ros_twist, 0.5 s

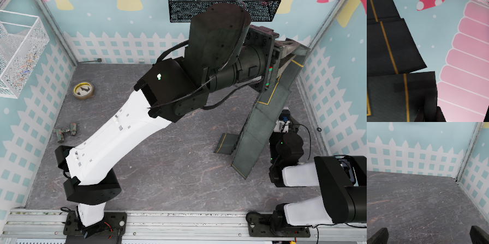R 363 -324 127, 98 -14 -12, -12 -98 16, 94. L 266 -178 520, 44 -90 -6, 33 10 94, 11. Camera -43 23 781, 50 -1 -87, 1 -100 1

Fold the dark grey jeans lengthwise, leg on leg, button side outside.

right_twist: {linear: {x: 0.000, y: 0.000, z: 0.000}, angular: {x: 0.00, y: 0.00, z: 0.00}}
right_gripper: {position: 0.094}
left_twist: {linear: {x: 0.000, y: 0.001, z: 0.000}, angular: {x: 0.00, y: 0.00, z: 0.00}}
left_gripper: {position: 0.000}
